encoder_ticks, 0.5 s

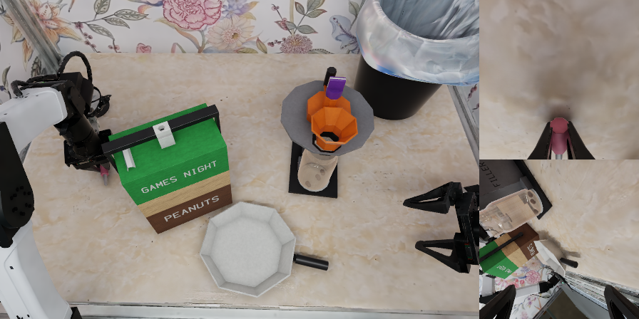R joints -35 85 52 -75 -49 4, 217 -302 121, 28 73 -62, -61 -37 -70, 92. L joints 6 122 88 -58 0 -12, 388 348 18, -1 1 -100, 32 -95 -1, 16. Camera 3 -1 710, 51 3 -86, 3 -100 -2
1647,3012,2637,1198,1492,2091,92,2116,3435,3055,1390,2045,1909,16

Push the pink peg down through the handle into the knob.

1647,3012,2637,1198,1492,2091,93,2111,3383,3096,1319,2037,1915,9
